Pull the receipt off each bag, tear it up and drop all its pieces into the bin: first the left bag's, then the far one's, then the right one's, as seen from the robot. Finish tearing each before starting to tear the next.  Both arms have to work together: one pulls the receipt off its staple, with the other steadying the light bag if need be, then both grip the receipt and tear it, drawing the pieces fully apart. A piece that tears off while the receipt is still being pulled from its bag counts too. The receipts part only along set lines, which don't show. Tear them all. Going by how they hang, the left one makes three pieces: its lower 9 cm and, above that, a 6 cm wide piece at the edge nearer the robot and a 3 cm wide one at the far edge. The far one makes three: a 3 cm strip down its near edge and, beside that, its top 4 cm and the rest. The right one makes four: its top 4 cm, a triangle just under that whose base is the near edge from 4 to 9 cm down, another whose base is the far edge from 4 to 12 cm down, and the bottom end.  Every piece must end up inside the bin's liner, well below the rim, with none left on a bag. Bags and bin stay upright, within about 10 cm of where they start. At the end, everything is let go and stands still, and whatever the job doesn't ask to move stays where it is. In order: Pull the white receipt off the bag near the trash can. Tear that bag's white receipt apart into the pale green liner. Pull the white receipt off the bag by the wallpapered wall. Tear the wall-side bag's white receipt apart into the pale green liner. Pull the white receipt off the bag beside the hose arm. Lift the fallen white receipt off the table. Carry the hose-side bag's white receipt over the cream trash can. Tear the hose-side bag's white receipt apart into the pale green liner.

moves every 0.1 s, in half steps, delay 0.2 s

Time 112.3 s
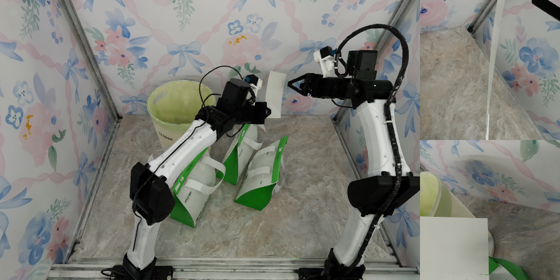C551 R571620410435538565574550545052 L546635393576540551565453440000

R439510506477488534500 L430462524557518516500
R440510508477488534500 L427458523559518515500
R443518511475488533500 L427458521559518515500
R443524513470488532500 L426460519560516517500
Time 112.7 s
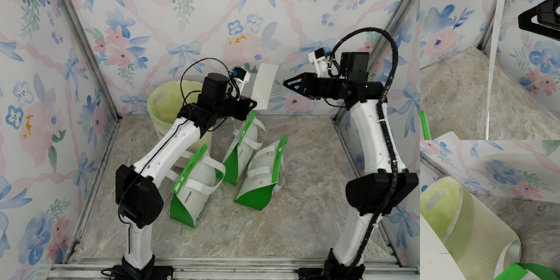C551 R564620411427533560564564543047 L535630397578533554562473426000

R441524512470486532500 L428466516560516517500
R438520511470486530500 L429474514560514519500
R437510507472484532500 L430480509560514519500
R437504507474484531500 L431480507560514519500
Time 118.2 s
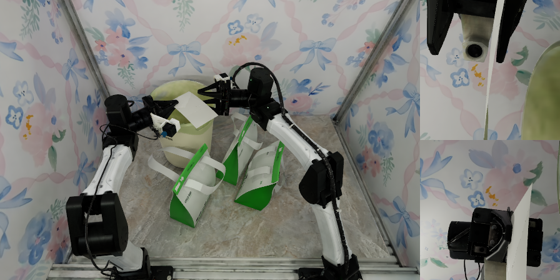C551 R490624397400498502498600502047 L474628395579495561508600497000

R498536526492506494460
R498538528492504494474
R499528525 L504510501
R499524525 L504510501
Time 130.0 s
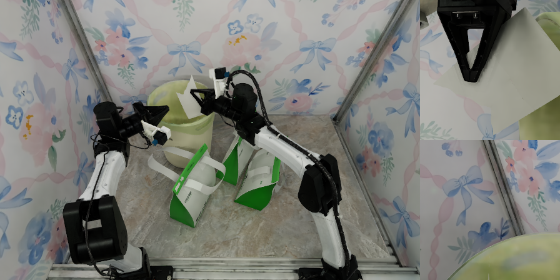C551 R486626409416490553546537581000 L466631392577496563503600503014

R496492522459490538500 L497486482505496503507
R498500515452488536500 L498486482505496503500
R500498506450486534500 L498490482506496505500
R503496497449486532500 L497494482503496503500
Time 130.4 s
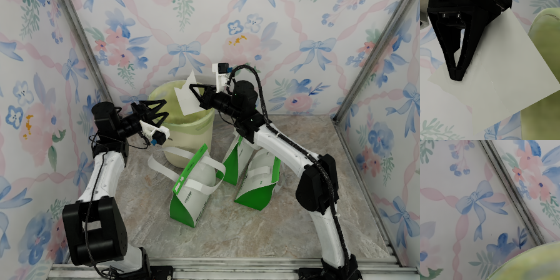C551 R486621410416485553536557574000 L465629392577495564502600505046

R506494492451484530500 L497498484503496503500
R508500485448484527500 L497500484503496503500
R511504480447484525500 L497502482503496503500
R509508474446482523500 L498502482503496503500
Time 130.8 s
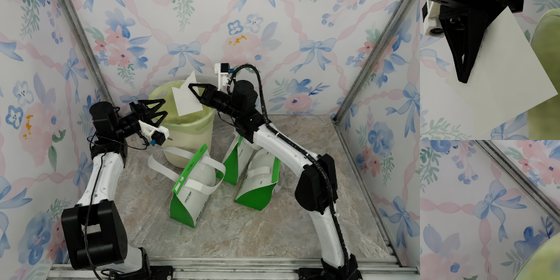C551 R485621410416485551522578559000 L465628390576494564501600507046

R509498468446482523500 L498504482501496504500
R508494466450484522500 L501504483
R506496465450484520500 L503508482501496504500
R504506472451486517500 L507508481501498502500
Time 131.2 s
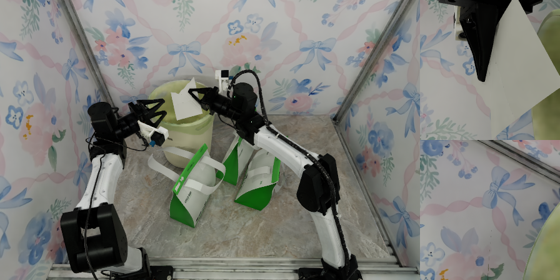C551 R486625408414490549510593536000 L465627389576494565500600509046

R501518477452488515500 L511508482501500502500
R496518480456488514500 L517506486503502501500
R492514480462490512500 L522504489503504501500
R493500479476492510500 L526506502
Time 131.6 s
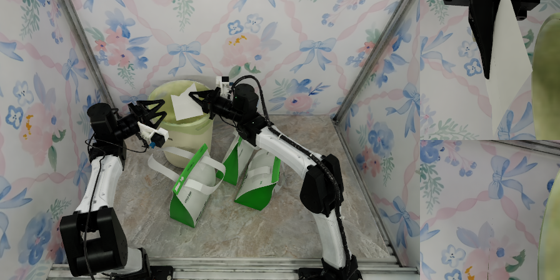C551 R486628407412494548501599514000 L465626388576494565500600510046

R494498481485494505500 L529508514
R497496484492494502500 L527510521500500500500
R500496487 L520510525
R500494487 L519502519
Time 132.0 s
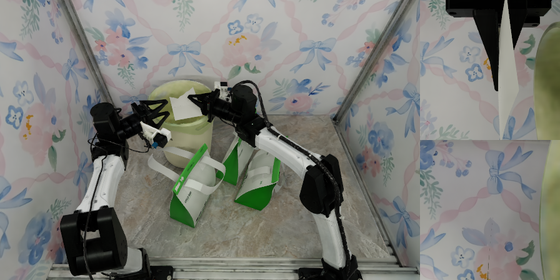C551 R485629406412496546497600503000 L468627389578494563500600510046

R501494489 L521494512
R503494489 L522492510
R501492491 L522494510
R502490493 L516498510
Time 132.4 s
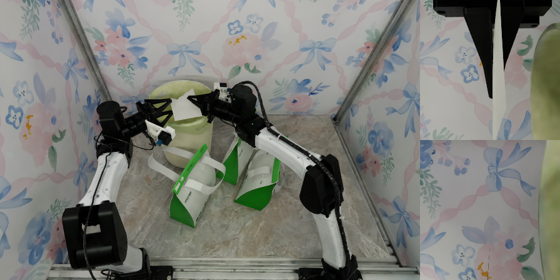C551 R485630405411496545497600502000 L471627391577494563500600509046

R501490496 L516500510
R501494497 L515500508
L514500506
L510500505
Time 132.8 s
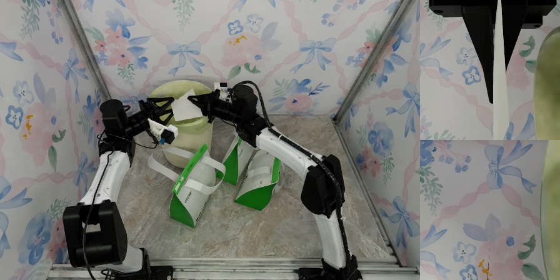C551 R485629404411496545497600502000 L472627392577494563500600510046

L508502504
L508502504
L507502502
L503502503
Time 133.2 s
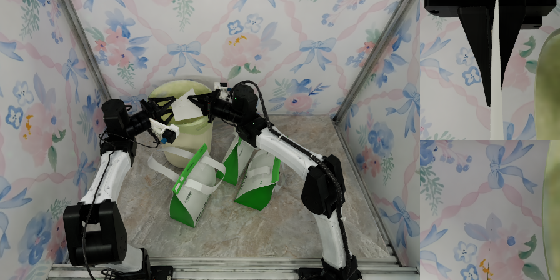C551 R485628404411496545496600502000 L473627392577494564500600510046

hold
hold
hold
hold
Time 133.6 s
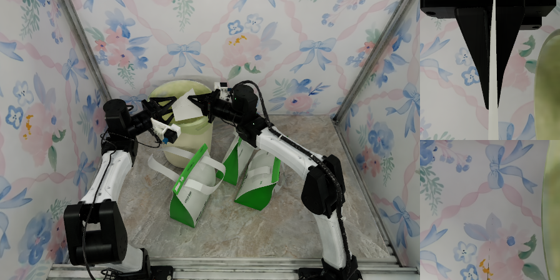C551 R485629404411496545497600502000 L474627393577494564499600510046

hold
L504498501
L507498502
L505498503500502500460
L503498503500502500460
L499498503500500500475
hold
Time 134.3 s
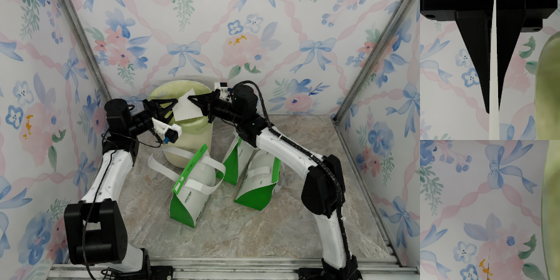C551 R485628404411496545496600503000 L474627393577494564499600510002

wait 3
R502506506 L498496492
R503510510 L496496489
R507510515 L493494483
R510508520 L491494478
R518504530 L491496471500502500500
R522502537500502500500 L487498466
R518498545503510503500 L478506471498504501500
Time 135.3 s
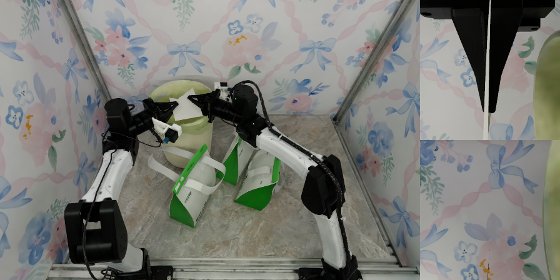C551 R485628404410495544496600503000 L474627393577494564499600510000

R515500554504520505500 L471520482494504500500
R516508560502524506500 L474528489491502499500
R512510553536524487500 L480534496489502499500
R509512541562520470500 L491538499489504497500
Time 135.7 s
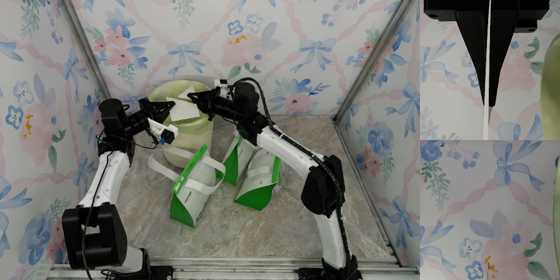C551 R485625405411493546495600505000 L471625390577493563499599512000

R507516537574518462500 L492540502487504498500
R504520534595518449500 L490542507487502498500
R504524534613520440500 L488542510487502498500
R504524534627522431500 L488538508489502497500
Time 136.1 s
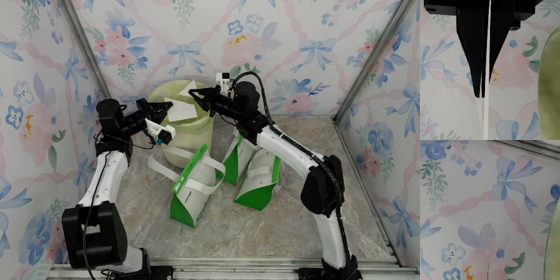C551 R486623405413491548510593536000 L470626391578494562499599511000

R504524532636524426500 L488536508489504499500
R504524532600518446500 L491528505491504499500
R504524532563514466500 L492522502493502498500
R504524532530510482500 L493516498
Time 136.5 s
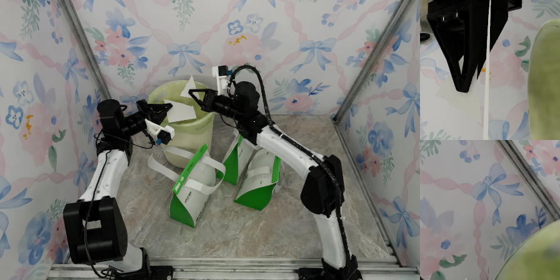C551 R485622404412489547536549579000 L469630393578496562500600508000

R504524532514508491500 L495512497
R504524532505506496500 L495512497
R504524532502506499500 L494512495
R504524528 L495512497
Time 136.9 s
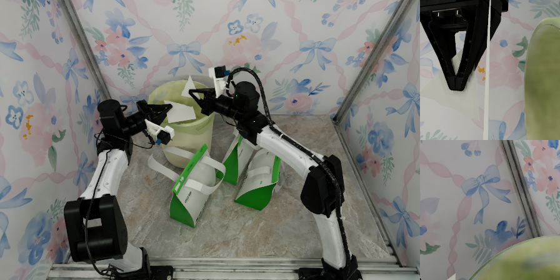C551 R485623404412489547540535584000 L469630393579496562500600508000

R507516521 L497512497
R503502510 L499512498
R502492499 L501510497
R499490496 L499506498
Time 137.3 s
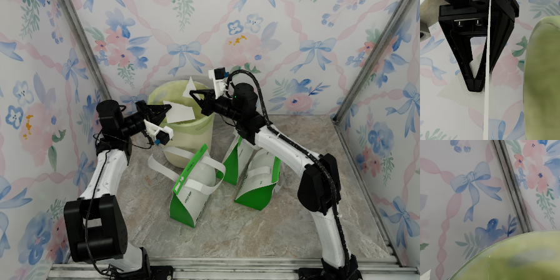C551 R486627408413490549543535583000 L469631393579496562500600506000

R499494496
R499498496
R499498496
hold
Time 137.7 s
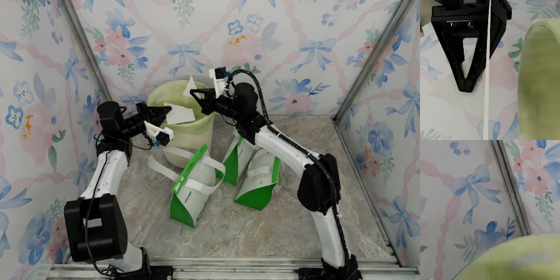C551 R486626408414489549543535583000 L469632392579496562501600505000

hold
hold
R499498498499500498524
R499498498499500498524
R499498498500500500517
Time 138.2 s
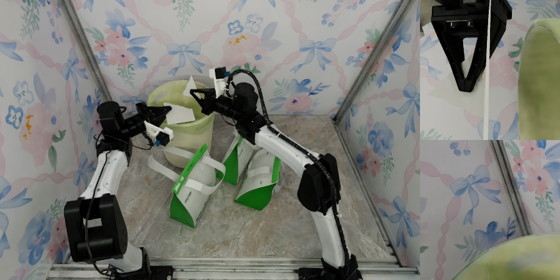C551 R486626408414489549543535583007 L469632392579496562501600505000

hold
hold
hold
R519488480489490504522 L500506519494500502500
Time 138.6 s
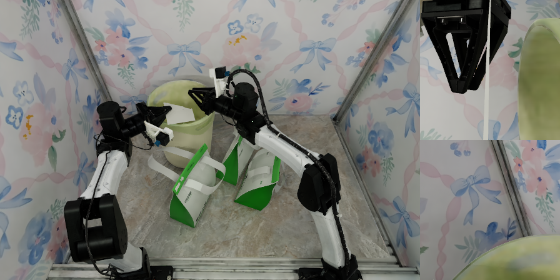C551 R486626408414489549543535583024 L469632392579496562501600505000

R536472462476478512522 L499512538490502503500
R549472443465468515512 L500506546488500502500
R560462431462464518500 L500498548490498501500
R551480434459468515500 L506490540494496500500
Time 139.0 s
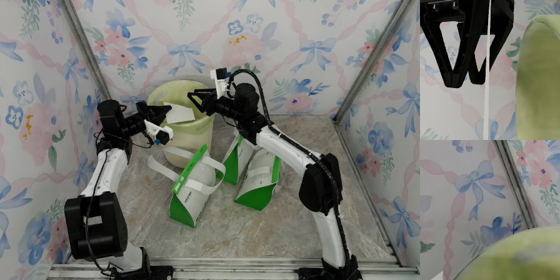C551 R488627406411492545537545581045 L468633396579498562500600502000

R533504439457470511500 L509478537496494499500
R514512456426474523500 L511478541497494497500
R506512471392478536500 L516480543496494493500
R505500482366482546500 L526486544494496494500
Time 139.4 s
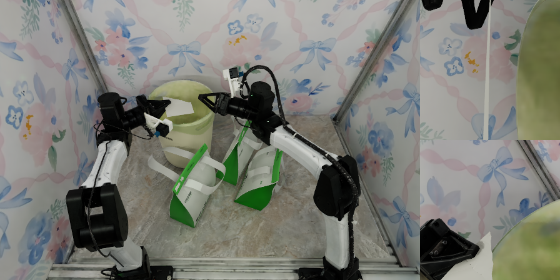C551 R495627400407494536524566572045 L468630401578499563501600501000

R508492487352486550500 L535486544492498494500
R494508500385492536500 L529486533
R479526513424496519500 L520490523
R467524515459498509500 L506490505500498500500
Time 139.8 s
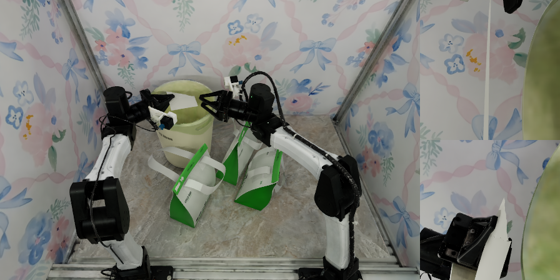C551 R495628400406497534503598518045 L471628406577498563503600499000

R455524518478498503500 L500484494504498501500
R454520512487498500500 L500484494
R449510505494496500500 L503484495
R464498499498498501500 L505484494
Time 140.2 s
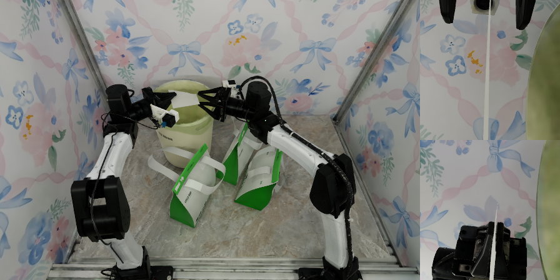C551 R491629403406497535498600503045 L472628406577498563503600498000

R478490496501498502500 L506484494
R489500499500500500460 L506484494
R492508500499500498460 L505484494
R490512501497500499476 L505486494
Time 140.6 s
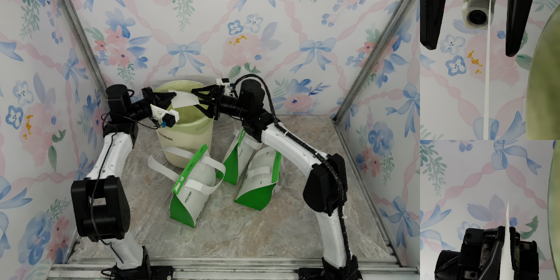C551 R488625403406495534496600504025 L472628406577498563504600498000

R494500500
R494502500
R494502500
R494502500
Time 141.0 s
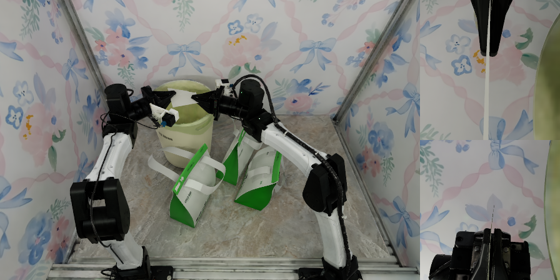C551 R488627403406497534498600502000 L471626405577497564503600501000

R496500499 L496504508498502501500
R496498499 L488510516
R497498499 L481512525496504501500
R499498496 L475518533496506501500
R501502497 L462520541493504498500
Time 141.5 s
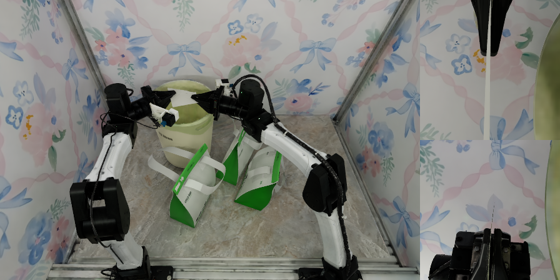C551 R488626403406496534497600503000 L471626405577497564503600501000

R503506497 L447522546491498497500
R506510506499498498500 L440522548479490488500
R511512515499500498500 L432520550468482478500
R515510521501502497500 L424520553462476472500
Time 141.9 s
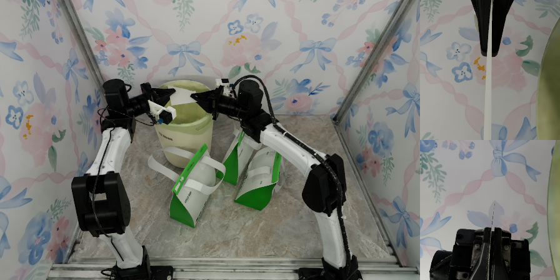C551 R487626404407496537497600503000 L471626407582498558504600499000

R517506522 L421514556461472470500
R525502526499504498500 L420504552464470471500
R530498530498506501500 L424498545466472473500
R528506531497508499500 L461500529448484453500
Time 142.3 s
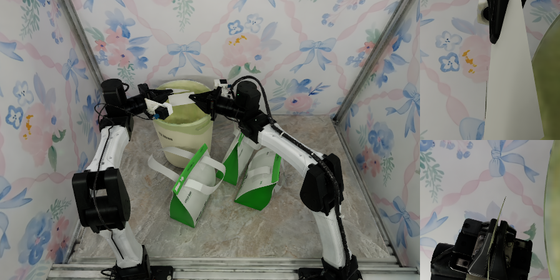C551 R486627405407495538497600505000 L463628412576500565515597482000

R523510528496506499500 L484506522427492433500
R518510524496506499500 L491510519424494431500
R518508526497506499500 L493510517417496423500
R521506527497506499500 L493510517409496417500
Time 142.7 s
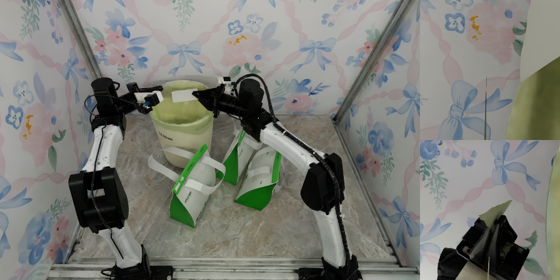C551 R489626407409495540497600505000 L459627413572501570539583459000

R523504526497506499500 L493510517418496425500
R520508523497504499500 L495510516442498447500
R519512519 L495510516467498468500
R513512515 L495510516482498483500
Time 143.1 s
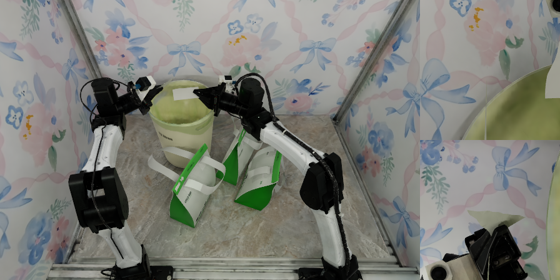C551 R490626409409494542496600506000 L459628414571503570562546436000

R512512513 L495510516491498490500
R512510513 L495510516494498495500
R512510513 L495510516
R512510511 L494508514
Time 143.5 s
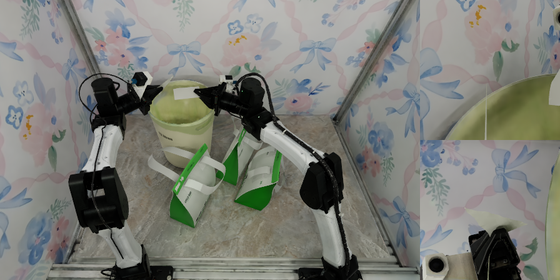C551 R490626410410494542496600506000 L459628414571503571565536433000

R508508506 L495504512
R502506499 L497498505
R497506497 L498492501
R497506497 L500492500
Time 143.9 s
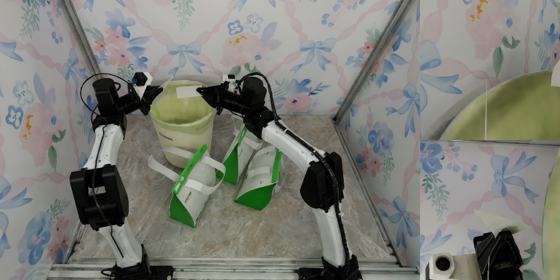C551 R492626412410494544496600506000 L458630416570504571566534433000

R497504497 L500494500
R497502497
R497502497
hold
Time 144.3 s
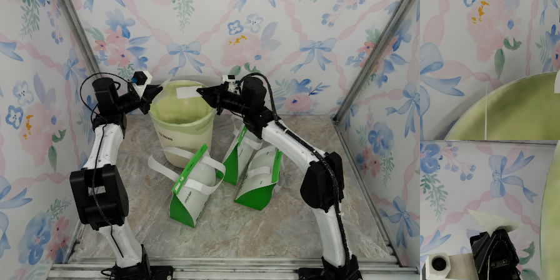C551 R492627412410495544497600505000 L458629416570504571566535433000

hold
hold
R500500500500500500540 L499500498502500499524
R500500500500500500540 L500500500500500500524
R500500500500500500532 L499502498500500500517
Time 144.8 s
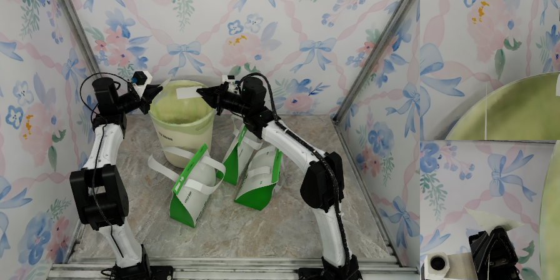C551 R492627412410495543497600504014 L458629416570503571566536433007

R500500500500500500507 L499504498
L499504498
L499504498
L500504500
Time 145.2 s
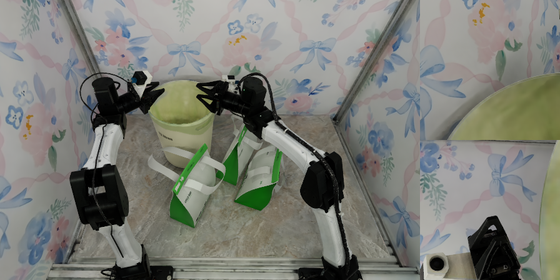C551 R492627412410495543497600504046 L458628416570503571565536434024

L499504498
R513480488503500501505 L496498487497502499526
R526460475505500503505 L490490474498504501526
R542452466505498503500 L478478457498504501514
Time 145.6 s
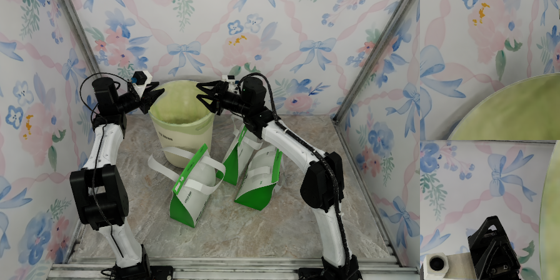C551 R492627412410495543497600504048 L458628416570503571565536434036

R557438461508498504500 L471468442
R556424466511500507500 L480462443
R557426468511500507500 L483462447503506501500
R549442470510500505500 L486472456502506499500
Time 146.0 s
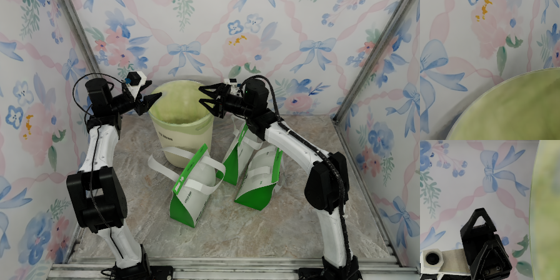C551 R496628409410498543498600502050 L452626412569504572566535434049

R544460472507500502500 L480482464
R538464475505500503500 L482484468
R535462477508502504500 L489484470
R533460477508502504500 L491484471
